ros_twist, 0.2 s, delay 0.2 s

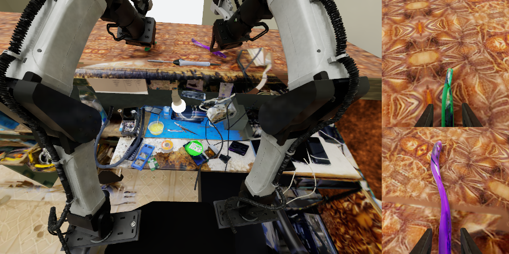R 412 -155 374, 61 26 -74, 39 -92 0, 33. L 455 70 368, 69 -24 -68, -32 -95 0, 33. Camera -83 1 553, 65 -12 -75, -12 -99 5

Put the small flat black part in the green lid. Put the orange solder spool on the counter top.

right_twist: {linear: {x: -0.226, y: -0.080, z: 0.057}, angular: {x: -0.02, y: -0.14, z: -0.05}}
right_gripper: {position: 0.057}
left_twist: {linear: {x: -0.232, y: 0.010, z: 0.068}, angular: {x: -0.02, y: -0.14, z: 0.20}}
left_gripper: {position: 0.068}
